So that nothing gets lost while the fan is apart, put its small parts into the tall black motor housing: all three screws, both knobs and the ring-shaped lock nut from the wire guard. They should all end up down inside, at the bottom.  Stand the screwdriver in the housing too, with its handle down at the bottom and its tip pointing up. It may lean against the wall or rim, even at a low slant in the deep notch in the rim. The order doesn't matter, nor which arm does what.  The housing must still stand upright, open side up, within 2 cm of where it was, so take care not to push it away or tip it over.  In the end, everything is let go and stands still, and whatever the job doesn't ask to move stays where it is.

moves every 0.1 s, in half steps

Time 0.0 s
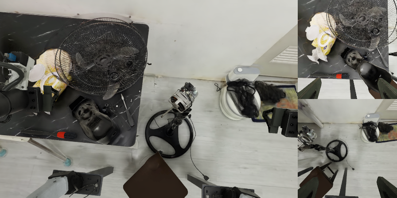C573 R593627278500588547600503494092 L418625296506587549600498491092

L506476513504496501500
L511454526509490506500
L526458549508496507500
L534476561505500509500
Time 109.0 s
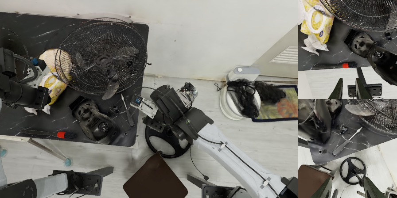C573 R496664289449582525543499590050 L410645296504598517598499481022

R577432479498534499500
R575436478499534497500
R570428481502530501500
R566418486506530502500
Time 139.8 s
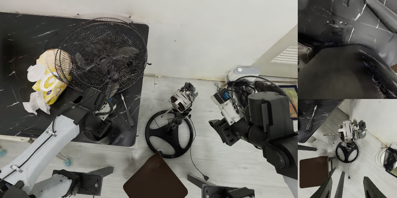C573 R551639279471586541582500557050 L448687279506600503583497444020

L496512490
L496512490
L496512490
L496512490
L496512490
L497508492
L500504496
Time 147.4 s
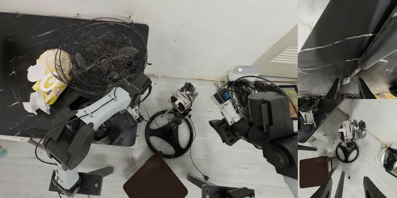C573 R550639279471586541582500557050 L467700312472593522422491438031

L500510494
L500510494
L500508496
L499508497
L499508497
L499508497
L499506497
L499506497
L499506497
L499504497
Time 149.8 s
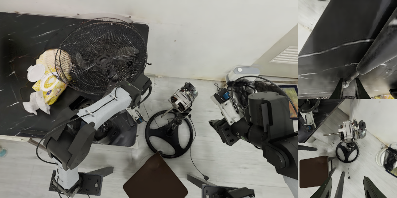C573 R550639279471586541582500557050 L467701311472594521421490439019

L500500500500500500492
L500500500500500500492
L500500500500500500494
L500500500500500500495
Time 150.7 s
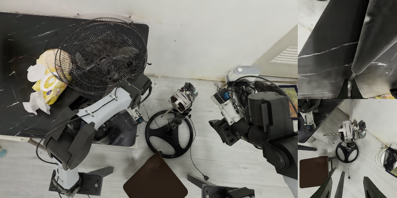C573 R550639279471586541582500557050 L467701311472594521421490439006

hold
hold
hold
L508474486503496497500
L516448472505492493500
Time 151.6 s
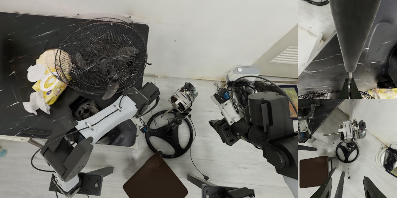C573 R550639279471586541582500557050 L472692299469593520422487439004

L497348507544488498500
L477336510548486504500
L451330509552486510500
L443330514555486513500
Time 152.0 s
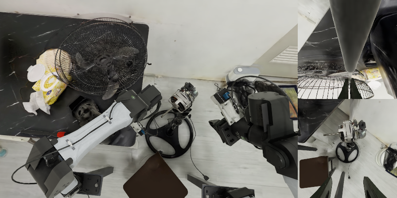C573 R550639279471586541582500557050 L467673296461587532425491434004

L434330514557486514500
L429330517559486515500
L425356515553488517500
L422380512546488519500
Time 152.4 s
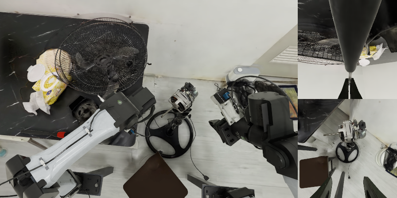C573 R550639279471586541582500557050 L456654295450574545430495429004

L418400506541490521500
L435422506533492515500
L426418507541492516500
L415412509548490519500
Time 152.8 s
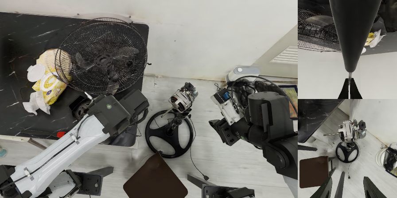C573 R550639279471586541582500557050 L447646295443563553432499427004

L399414505550492526500
L395422503548494530500
L424438502537496526500
L434450499531498525500
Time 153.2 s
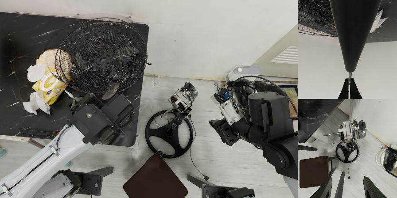C573 R550639279471586541582500557050 L435640295435547561434505425004

L435462500530498521500
L443464497523498518500
L450470491516498519500
L458482492513498516500
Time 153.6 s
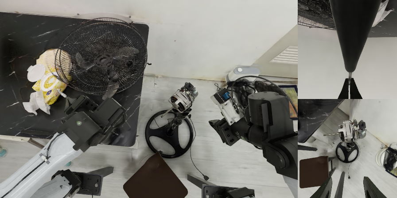C573 R550639279471586541582500557050 L430640295434538564433509426004

L459492490510496513500
L465484490508496512500
L479480494507498509500
L488480497508500507500
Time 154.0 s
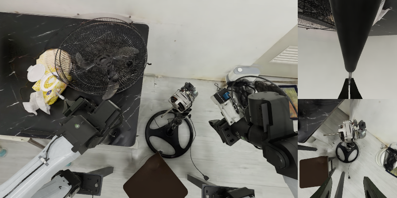C573 R550639279471586541582500557050 L427643295433537564433505426004

L492484499507500505500
L494488498505500504500
L498490499503502503500
L498492499
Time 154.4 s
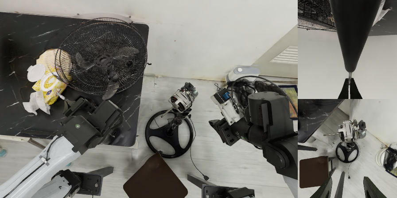C573 R550639279471586541582500557050 L427643295433537564432505426004

L498492499
L498490499
L496488500
L496488500
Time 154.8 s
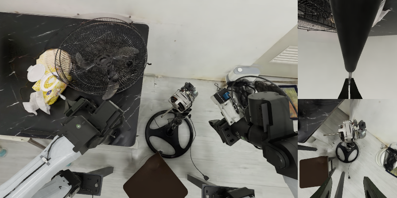C573 R550639279471586541582500557050 L428644295433537564432504427004

L496486500
L494486500
L494486500
L494486500
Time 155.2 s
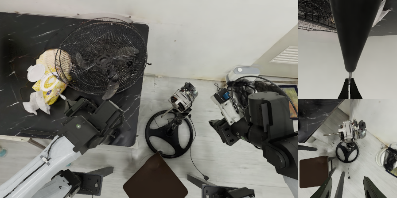C573 R550639279471586541582500557050 L428644295433537564432504427004

L494486498
L494486498
L494486500
L494486500
L494486498
L494486498
L494486498
L494486500
L494486498
L494486498
L494488498
L494486498
L494486498
L494486498
L494486498
L494486498
L494488498
L496490499
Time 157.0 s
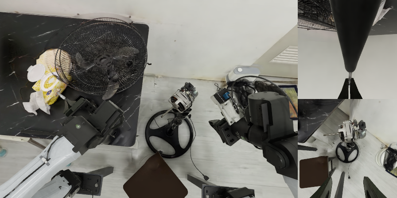C573 R550639279471586541582500557050 L428643295433536565432504427004

L496492499
L498496499
L498496499
L494494498503498510500
L491492496504496517500
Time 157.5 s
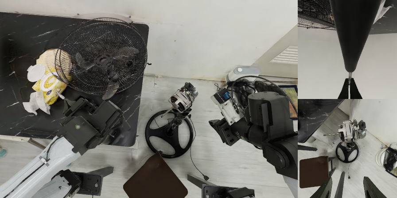C573 R550639279471586541582500557050 L427642294432534565432504427004

L494502498503494520500
L501518503502494522500
L506536507503496519500
L507544505504496517500
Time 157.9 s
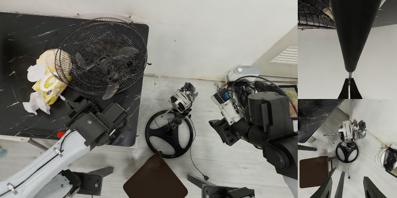C573 R550639279471586541582500557050 L427646294427527563434494425004

L506556502504496512500
L507562503506496507500
L504548501507498503500
L503540499508498501500
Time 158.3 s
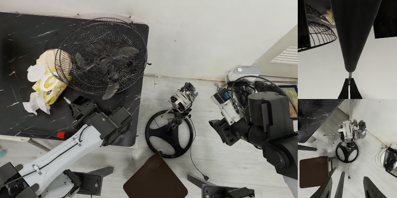C573 R550639279471586541582500557050 L427655294425523562435490425004

L503534499
L503538499504500501500
L502528501
L501524498500500500500
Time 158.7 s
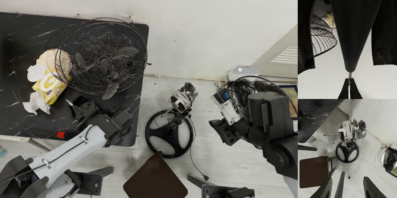C573 R550639279471586541582500557050 L427659293425522562435491424004

L501522498
L501524498496498499500
L501524498
L501526498
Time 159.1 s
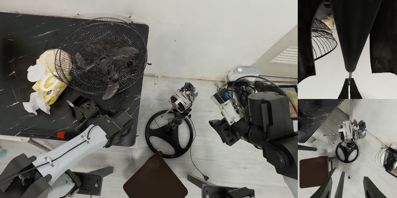C573 R550639279471586541582500557050 L427661293424521562435490424004

L500528496495498496500
L500524496492498499500
L499520497491500501500
L501516498493500501500
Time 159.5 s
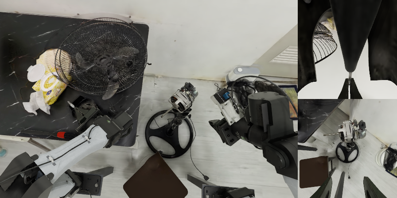C573 R550639279471586541582500557050 L427663293424522562435491424004

L501514498493500501500
L501512498494500500500
L501512498494500500500
L501512498494500500500
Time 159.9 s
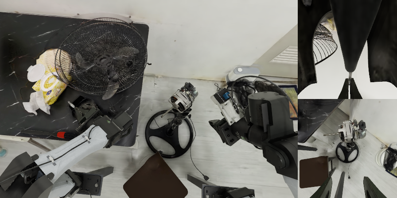C573 R550639279471586541582500557050 L427663293425523562435490425004

L501510498
L501510498
L501510498
L501510498
L501510498
L501508498
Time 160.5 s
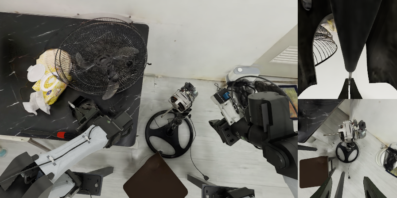C573 R550639279471586541582500557050 L427664293425524561435489425004

L500506500
L500504500
hold
hold
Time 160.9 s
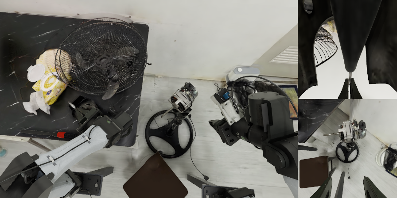C573 R550639279471586541582500557050 L427664293425524561435489425004

hold
L500502500499500502518
L500502500499500502518
L500502500500500500510
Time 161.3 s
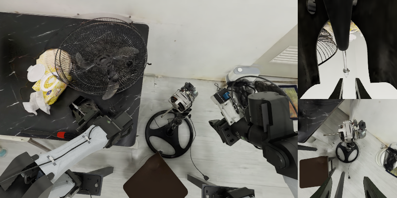C573 R550639279471586541582500557050 L427664293425524561435488425021

hold
hold
hold
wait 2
L498482499507500492500
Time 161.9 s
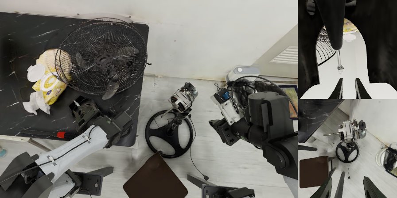C573 R550639279471586541582500557050 L427665293425524561435488425021

L495462496517498485500
L489436496527496476500
L487418499535494467500
L473410498540488464500
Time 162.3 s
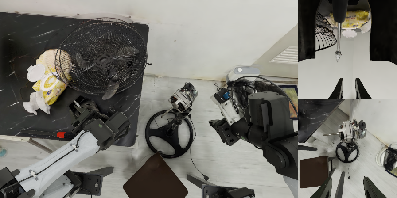C573 R550639279471586541582500557050 L426657292427525564435505424021

L458404496541484462500
L436410492539476466500
L425416489537470472500
L422430486530466478514
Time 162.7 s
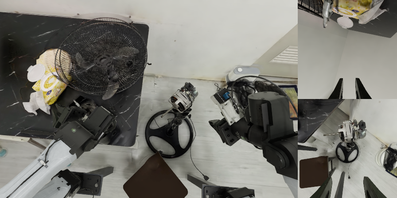C573 R550639279471586541582500557050 L415645289423525558449528419025

L422440484526466483514
L434450487525472486507
L435452480524470488507
L436456477521470491507
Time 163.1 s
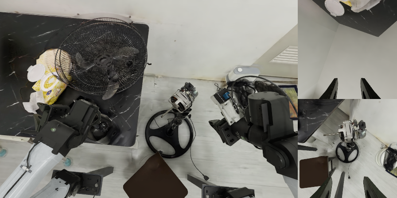C573 R550639279471586541582500557050 L404640286415525546465538414040

L442458479519472490500
L450462480520476493500
L457464483517480494500
L467468487515484495500
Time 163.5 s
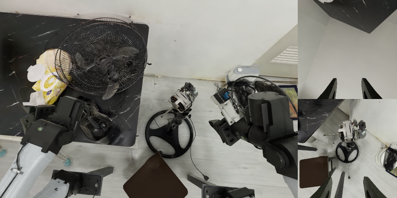C573 R550639279471586541582500557050 L396638283410525536476541412041

L481480493510490497500
L494488500505496498500
L497494501503498499500
L499498502500500500500
L501504503497500501500
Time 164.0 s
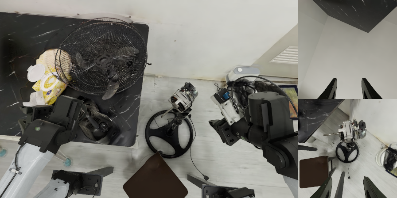C573 R550639279471586541582500557050 L395638282409525534478541412041

L502510501495500502500
L500512500
L499508497
hold
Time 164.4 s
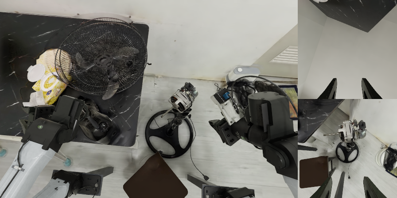C573 R550639279471586541582500557050 L395639283409525534477538410041

hold
hold
hold
hold
hold
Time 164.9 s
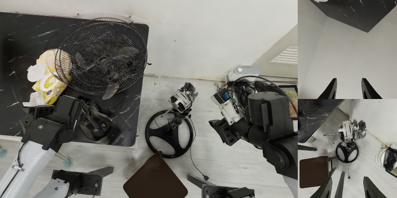C573 R550639279471586541582500557050 L395639283409525534478539411041

hold
hold
hold
hold
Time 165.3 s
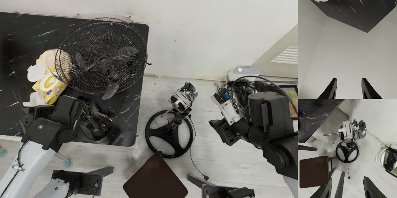C573 R550639279471586541582500557050 L395639283409525534478540411041

hold
hold
hold
hold
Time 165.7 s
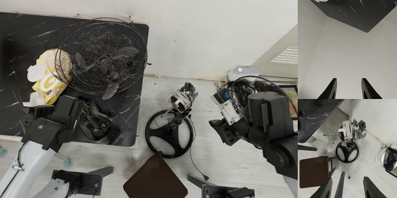C573 R550639279471586541582500557050 L395639283409525534478540411041

done
